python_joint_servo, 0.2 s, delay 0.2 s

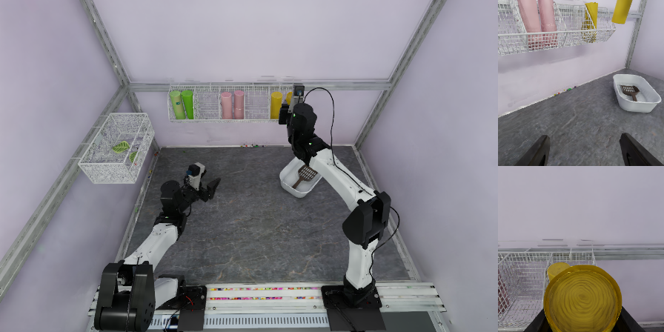R joints 27 114 114 2 30 -2, 564 -105 431, 100 -4 3, -4 -100 1, 42. L joints -3 69 32 32 32 3, 369 199 237, 82 -57 -10, -57 -82 1, 67. Camera -118 58 896, 63 -1 -78, -1 -100 0
right.servo_j([0.476, 1.997, 1.998, 0.029, 0.522, -0.034])
right.gripper.move(0.042)
left.servo_j([-0.058, 1.210, 0.552, 0.550, 0.564, 0.046])
left.gripper.move(0.067)

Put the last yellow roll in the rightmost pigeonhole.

right.servo_j([0.456, 2.077, 2.083, 0.055, 0.509, -0.073])
right.gripper.move(0.000)
left.servo_j([-0.058, 1.210, 0.552, 0.554, 0.564, 0.046])
